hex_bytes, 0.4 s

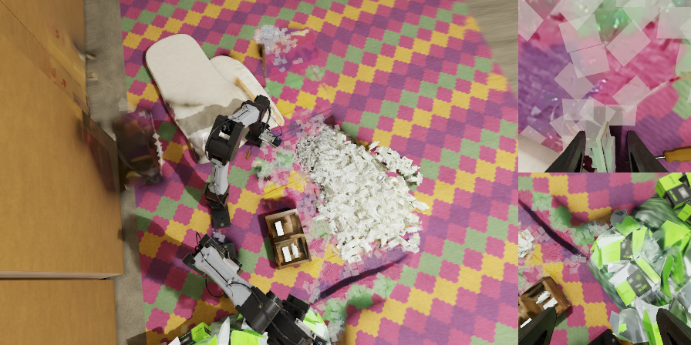R 105 979 -129, 43 88 -21, -46 1 -89, 92. L 7 1275 578, 18 98 -12, -53 -1 -85, 40. Camera 1292, 0 95 32, 100 0 0

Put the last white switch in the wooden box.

800800800800800800000800800800800800800FFF
